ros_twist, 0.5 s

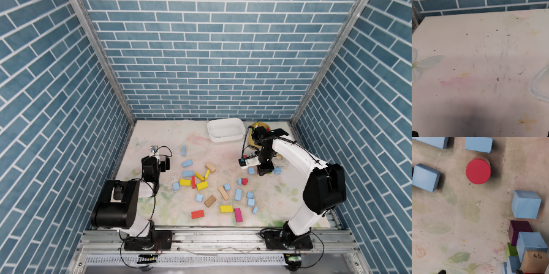R 286 -212 136, -4 -2 -100, 100 5 -4, 50. L 381 320 97, 91 13 -40, 9 -99 -11, 94. Camera -122 62 884, 64 -1 -77, 0 -100 1

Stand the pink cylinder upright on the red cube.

right_twist: {linear: {x: -0.034, y: 0.068, z: -0.052}, angular: {x: 0.00, y: -0.02, z: 0.00}}
right_gripper: {position: 0.051}
left_twist: {linear: {x: 0.000, y: 0.000, z: 0.000}, angular: {x: 0.00, y: 0.00, z: 0.00}}
left_gripper: {position: 0.094}
